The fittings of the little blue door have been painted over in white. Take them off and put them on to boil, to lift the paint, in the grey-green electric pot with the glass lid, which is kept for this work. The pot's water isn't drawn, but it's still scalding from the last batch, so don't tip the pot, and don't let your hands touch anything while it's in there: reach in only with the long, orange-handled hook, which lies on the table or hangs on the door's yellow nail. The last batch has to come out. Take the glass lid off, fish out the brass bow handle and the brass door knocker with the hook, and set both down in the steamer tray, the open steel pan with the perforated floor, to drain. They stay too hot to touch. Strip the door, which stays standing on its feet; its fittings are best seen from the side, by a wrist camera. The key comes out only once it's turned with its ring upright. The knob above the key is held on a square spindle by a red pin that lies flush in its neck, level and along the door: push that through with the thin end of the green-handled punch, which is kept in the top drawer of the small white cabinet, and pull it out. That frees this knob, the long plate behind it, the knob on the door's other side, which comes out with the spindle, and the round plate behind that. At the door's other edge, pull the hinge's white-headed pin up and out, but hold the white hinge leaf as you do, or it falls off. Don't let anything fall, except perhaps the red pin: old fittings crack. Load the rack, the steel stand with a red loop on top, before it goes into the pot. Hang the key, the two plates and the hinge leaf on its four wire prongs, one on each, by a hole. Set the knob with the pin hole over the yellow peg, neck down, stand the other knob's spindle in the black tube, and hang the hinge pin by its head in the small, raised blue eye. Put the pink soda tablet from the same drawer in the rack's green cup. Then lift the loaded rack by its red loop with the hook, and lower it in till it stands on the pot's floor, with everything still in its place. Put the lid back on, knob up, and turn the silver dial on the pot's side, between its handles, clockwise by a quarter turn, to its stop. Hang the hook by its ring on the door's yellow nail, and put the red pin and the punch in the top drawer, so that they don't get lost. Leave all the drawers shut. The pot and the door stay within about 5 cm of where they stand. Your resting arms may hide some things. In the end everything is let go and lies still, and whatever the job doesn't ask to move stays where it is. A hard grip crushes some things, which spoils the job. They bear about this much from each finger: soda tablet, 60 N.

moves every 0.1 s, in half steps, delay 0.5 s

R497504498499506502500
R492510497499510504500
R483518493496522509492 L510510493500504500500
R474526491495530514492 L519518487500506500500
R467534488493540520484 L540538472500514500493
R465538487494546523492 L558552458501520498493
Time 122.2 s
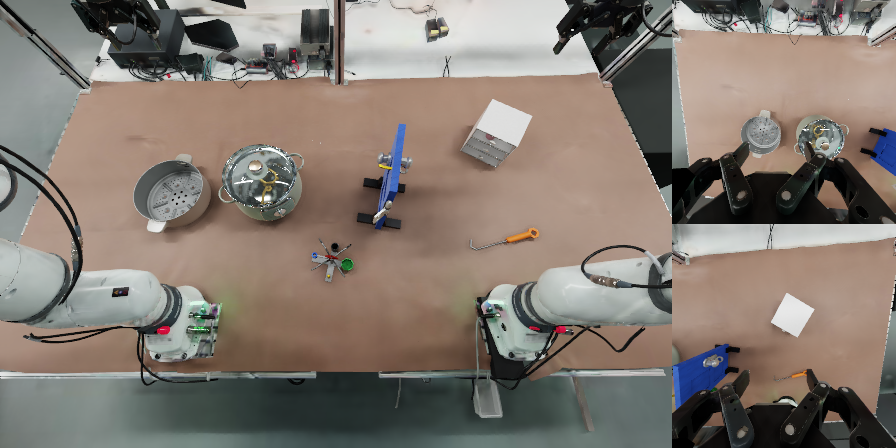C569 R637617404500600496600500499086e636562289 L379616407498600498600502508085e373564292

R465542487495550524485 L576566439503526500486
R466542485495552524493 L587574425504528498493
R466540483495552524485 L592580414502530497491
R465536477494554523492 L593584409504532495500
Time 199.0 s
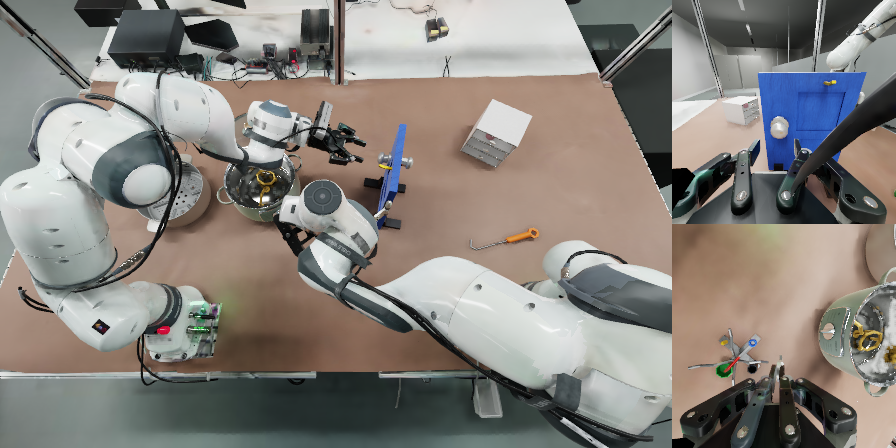C569 R479697322486598516442478579006e578589246 L519682383594527481481500402056e408588316

R503500507
R503500507
R504500505
R504500505
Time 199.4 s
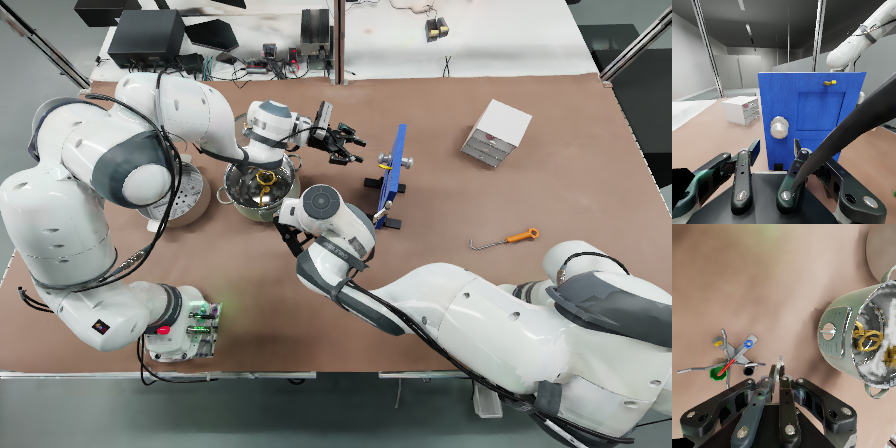C569 R478700323486597518442477578006e576591244 L519682383594527481481500402056e408588316

R505502504
R506502505
R506502505
R506502505
R506502505
R506508505
R508516506
R510522507503502500495
R511528505503504500495
R510532503
R510534503
R512534501501504498495
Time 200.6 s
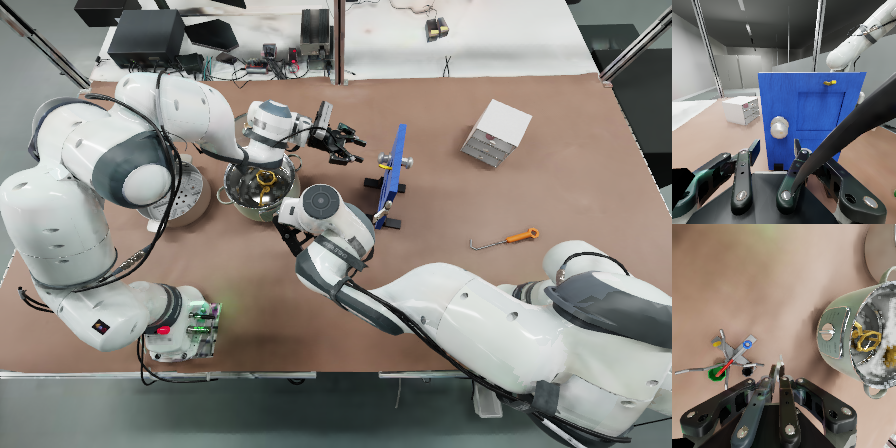C569 R477700324485597518442476578006e576592244 L519682383594527481481500402056e408588316

R512532501
R512526497
R513522492
R514518488
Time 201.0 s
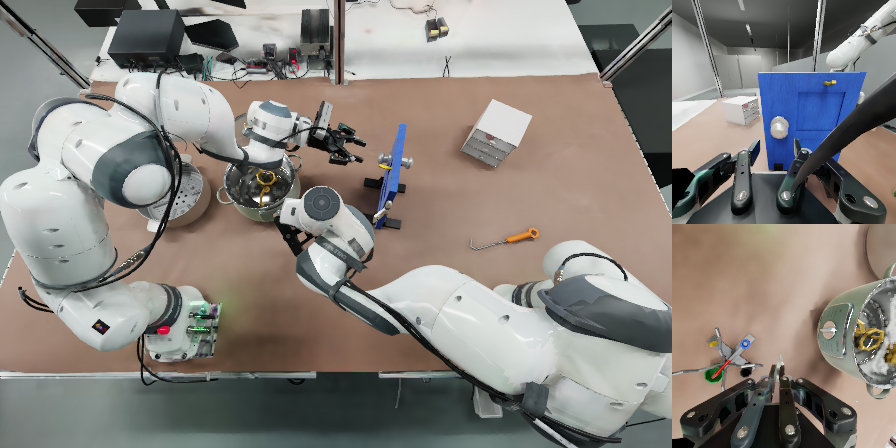C569 R478703325485597520443476579006e574593244 L519682383594527481481500402056e408588316

R515516483
R516516482
R518514478
R517510483
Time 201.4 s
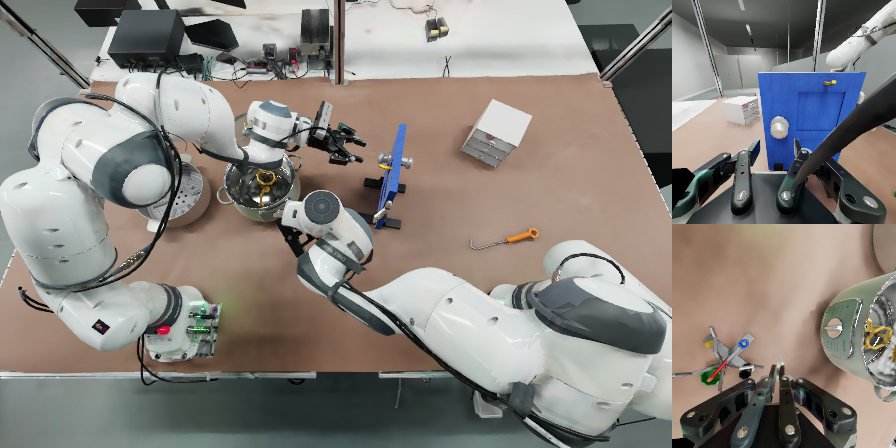C569 R479706325486597520444476579006e573595243 L519682383594527481481500402056e408588316

R516508485
R514506488
R511504488
R511504488
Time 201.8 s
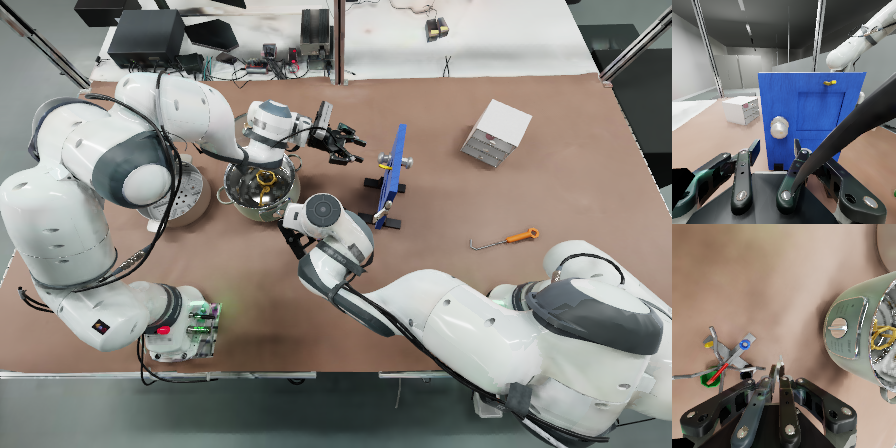C569 R479708324486597520444476579006e573596243 L519682383594527481481500402056e408588316

R511504488
R511504488
R511504488
R511504488
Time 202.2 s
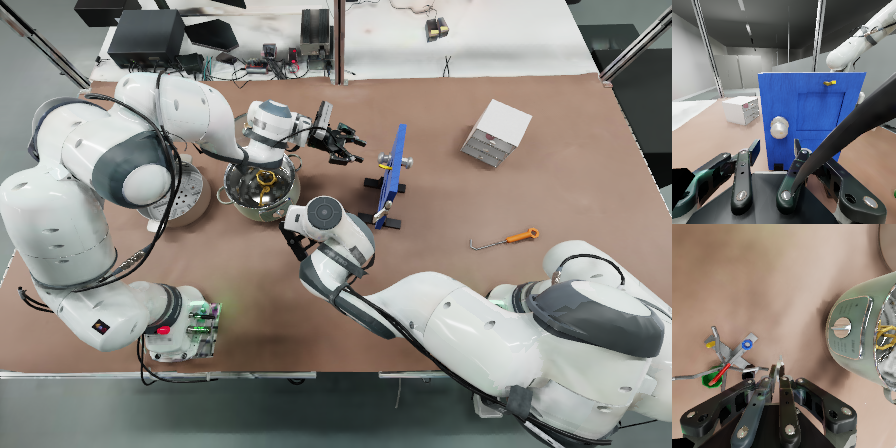C569 R480709323487597520444476579006e573596242 L519682383594527481481500402056e407588316

R510502490
R509500491
R505498494
R502496497
R502494497
R502494497
R502494497
R502494497
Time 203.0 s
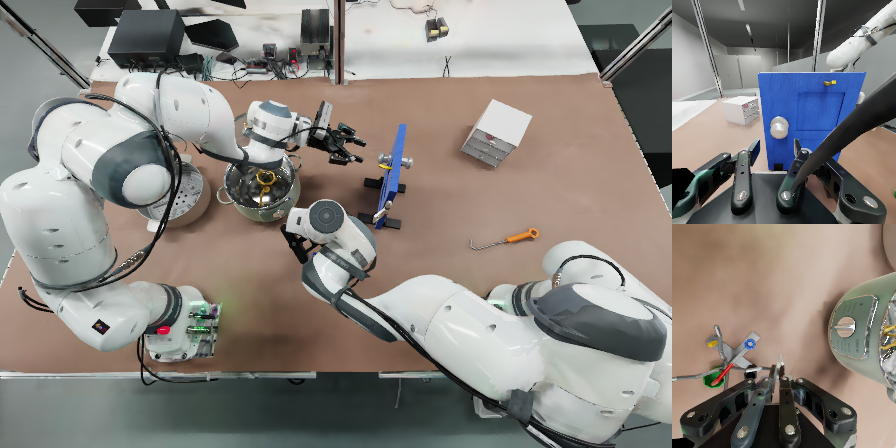C569 R481710322487597521444475579006e574596241 L519682383594527481481500402056e407588316

R502494497
R502494497
R502494497
R502494497
R502494497
R502494497
R501496498
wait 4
R502504497
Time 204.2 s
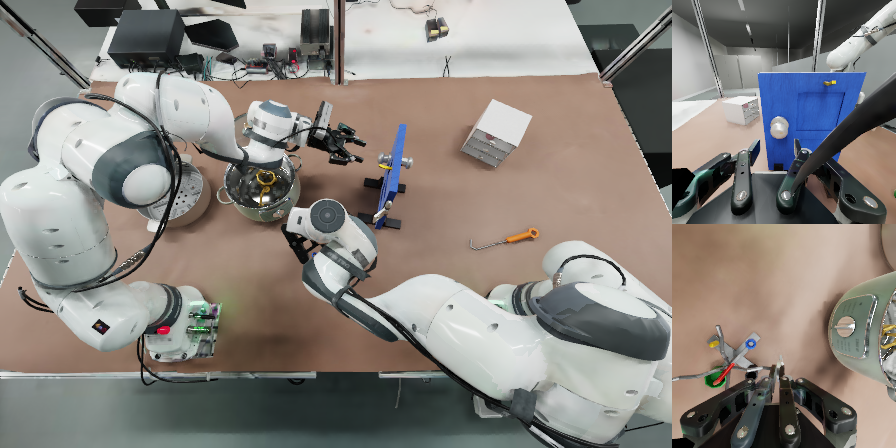C569 R481710322486597520444476579006e574595242 L519682383594527481481500402056e407588316

R506508492
R508510489
R509510487
R508510489
R507510487
R507508487
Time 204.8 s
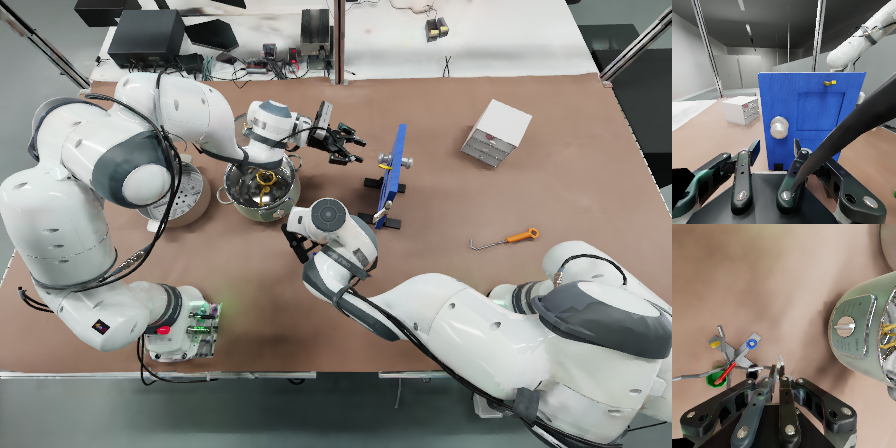C569 R482709322486597520445476580006e575594242 L519682383594527481481500402056e407588316

R508508486
R508508486
R509506484
R507506487
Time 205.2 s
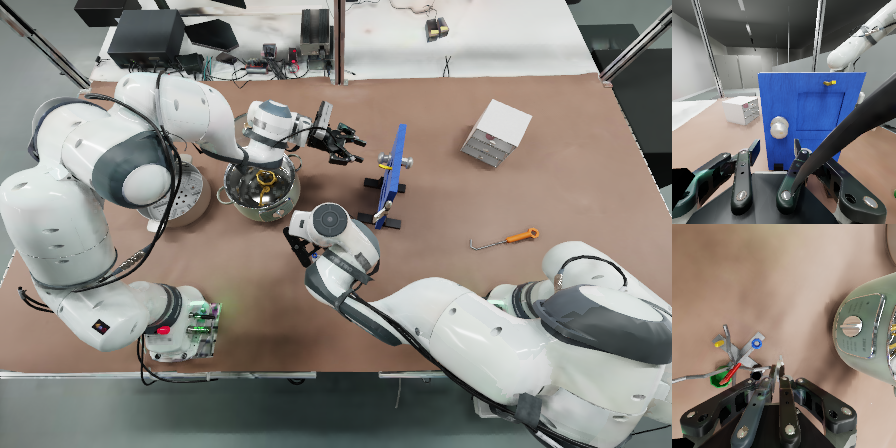C569 R483711320487597520444476579006e575594240 L519682383594527481481500402056e407588316

R504504491
R501502496
hold
hold
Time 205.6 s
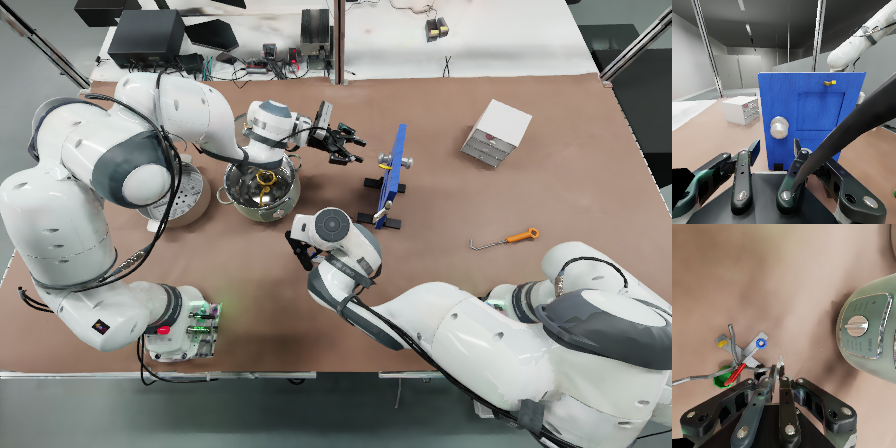C569 R484712318487597521444475579006e576594239 L519682383594527481481500402056e407588316

hold
hold
hold
hold
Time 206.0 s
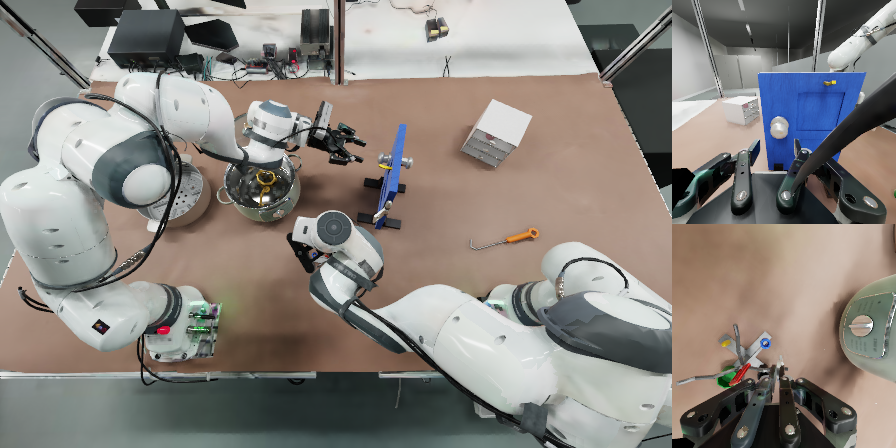C569 R485712317487597521444476579006e576594238 L519682383594527481481500402056e407588316

R500502500500500500514
R500502500500500500509
R500502500500500500509
hold
hold
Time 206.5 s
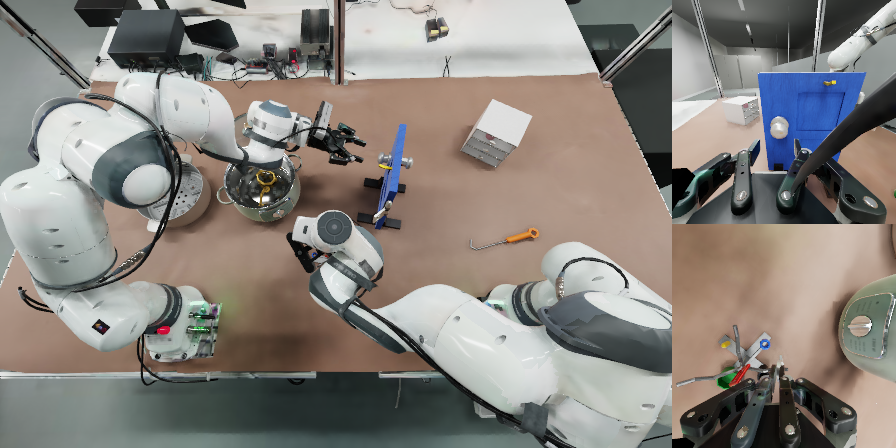C569 R485712317486597520445476580006e576594239 L519682383594527481481500402056e407588316

hold
hold
hold
hold
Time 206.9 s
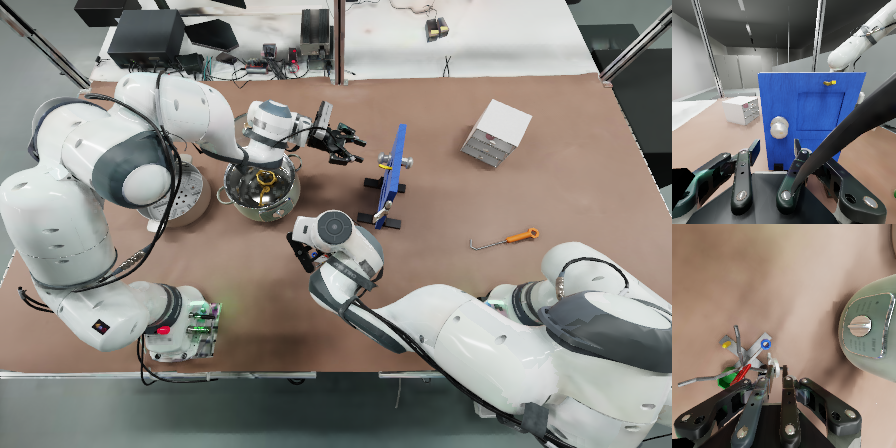C569 R485712317486597520445476580014e576594239 L519682383594527481481500402056e407588316

hold
hold
R499488502
R496476505
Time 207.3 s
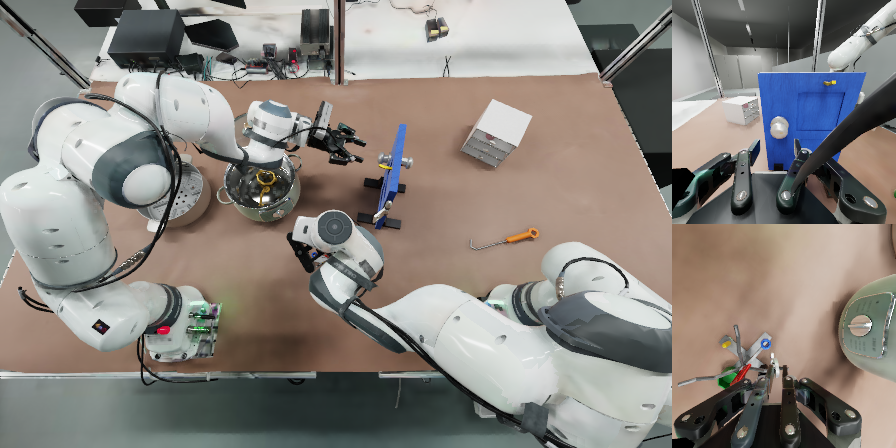C569 R485712317486597520445476580014e576594239 L519682383594527481481500402056e407588316

R493454510
R491434513
R488408516500500497500
R489392519496502495500
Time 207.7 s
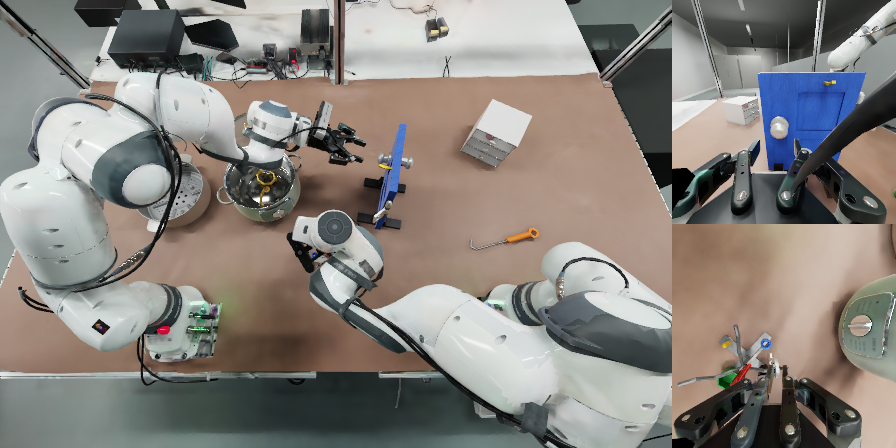C569 R485712317486597520445476580014e577594239 L519682383594527481481500402056e407588316

R496376519493510490506
R504366518491518486506
R514356515490526480513
R519350511488532476507
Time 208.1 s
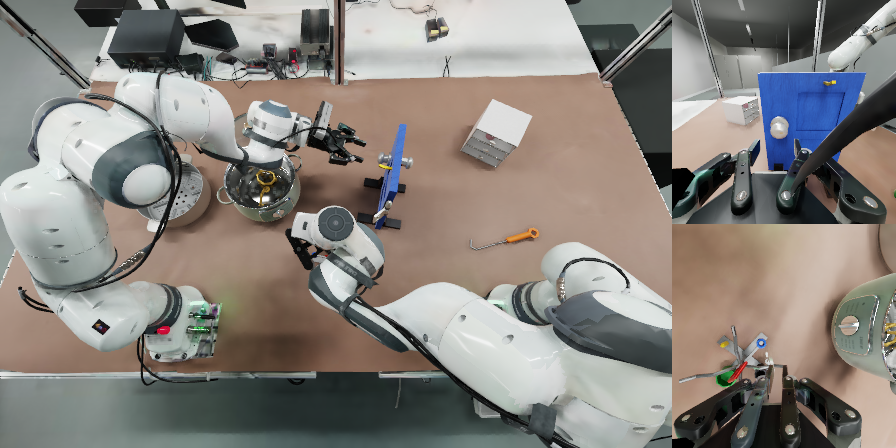C569 R484707319485597521446474580014e578592239 L519682383594527481481500402056e407588316

R523350512489536475514
R527352517490538476508
R537362527492538477515
R548370532492540480508
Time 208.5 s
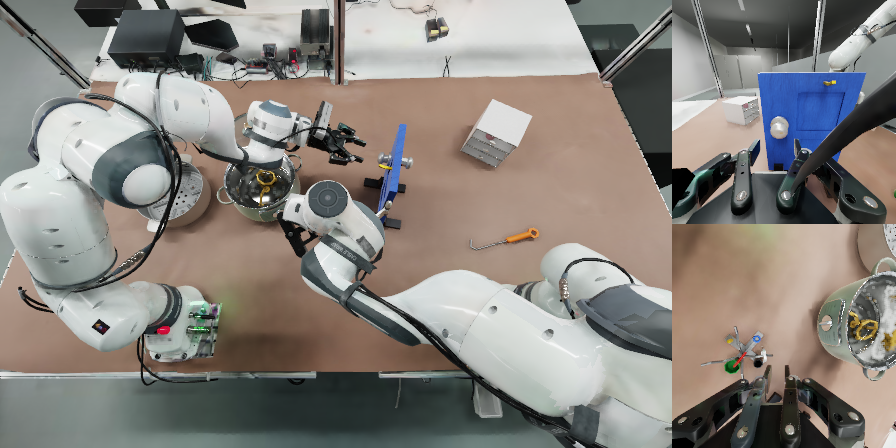C569 R483690321488598517450479584021e581588241 L519682383594527481481500402056e407588316

R566380538495540484509
R578386539495542486500
R596396542497542490500e527472510
R607404543497544493500e539468501
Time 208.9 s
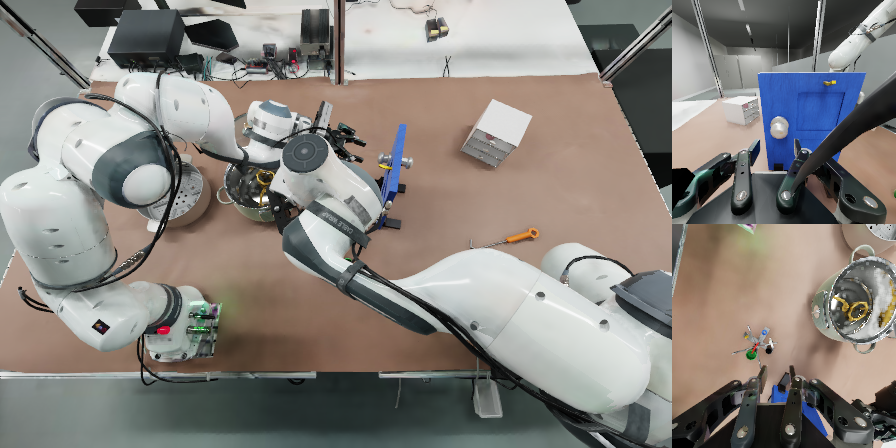C569 R485669321499600509464491593036e582584245 L519682383594527481481500402056e407588316

R623416545501544496500
R634430540501544498500
R643448537502544501500
R648458538500544503500
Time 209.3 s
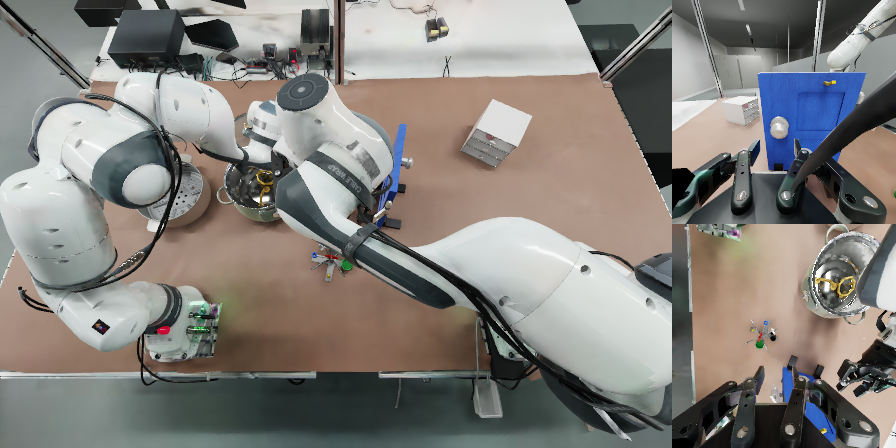C569 R493653326505600502483499598045e584581249 L519682383594527481481500402056e407588316

R648470541502546501500
R645478546502546501500
R640488549503546500500
R639492554504546498500
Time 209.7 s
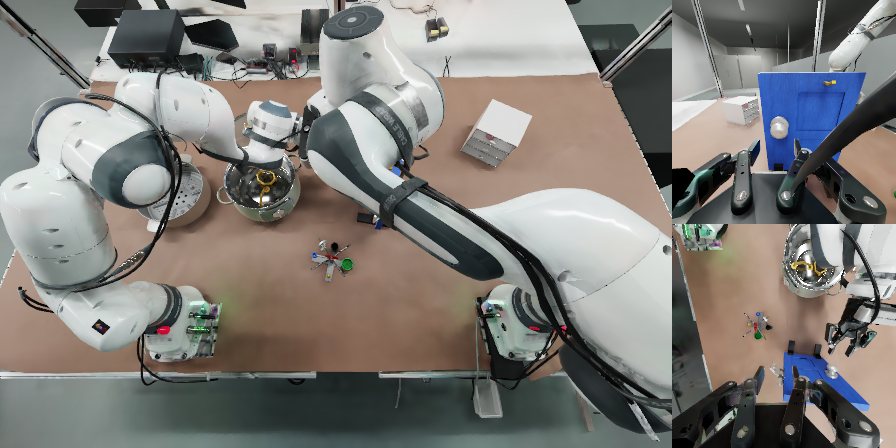C569 R509640335504600500505500600045e590577249 L519682383594527481481500402056e407588316

R638500558508548496500
R637506560509548494500
R639512561511550491500
R642516563513550489500
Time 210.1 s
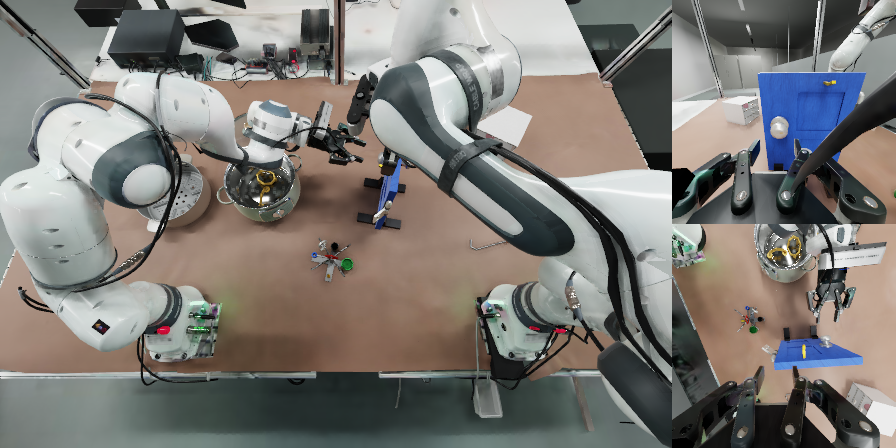C569 R530636342499600497527503596045e597573245 L519682383594527481481500402056e407588316

R644518567512550487500
R647518567512550487500
R636514561509548487500
R626510554509544487500
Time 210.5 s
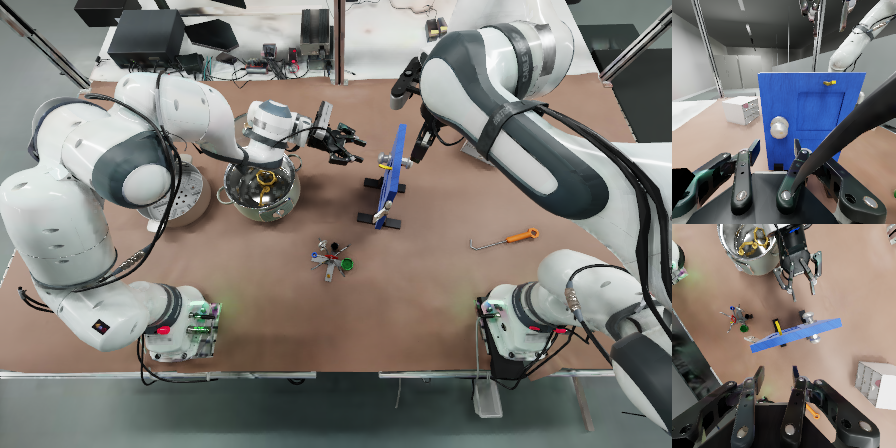C569 R549638351496600494547507588045e600571246 L519682383594527481481500402056e407588316

R601502541509534487500
R581496531509528487500
R553488519509518487500
R536482509509512487500e486512485
